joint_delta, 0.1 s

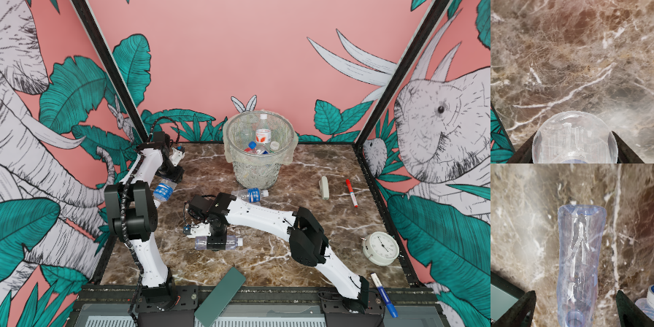R joints 68 135 122 -68 -4 -25, 184 157 78, -2 16 -99, 100 4 -1, 74. L joints 3 110 92 -56 0 27, 427 357 125, 26 4 -96, -33 -94 -13, 60. Camera -118 50 884, 64 0 -77, 1 -100 1

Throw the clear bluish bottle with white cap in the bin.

R501532470588507510501 L575639650418529466484
